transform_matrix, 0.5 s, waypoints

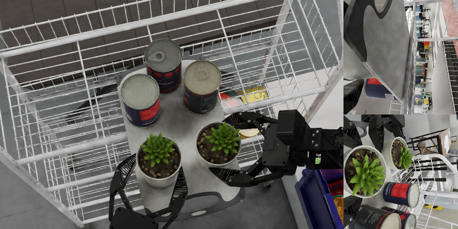R 394 -75 109, 38 79 -47, 89 -45 -3, 81. L 404 16 112, 79 -60 11, 60 80 -2, 81. Camera 153 70 1093, 31 -9 -95, -28 -96 0
right matrix: 0.240 0.893 0.380 0.394 0.411 -0.449 0.794 -0.075 0.879 -0.035 -0.475 0.109; gripper: 0.081
left matrix: 0.074 0.603 0.794 0.404 -0.084 0.797 -0.597 0.016 -0.994 -0.023 0.110 0.112; gripper: 0.081

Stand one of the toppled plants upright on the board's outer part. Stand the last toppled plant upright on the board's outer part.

right matrix: 0.243 0.893 0.379 0.394 0.412 -0.448 0.793 -0.075 0.878 -0.037 -0.477 0.098; gripper: 0.041
left matrix: 0.079 0.603 0.794 0.403 -0.088 0.798 -0.596 0.017 -0.993 -0.023 0.116 0.107; gripper: 0.039
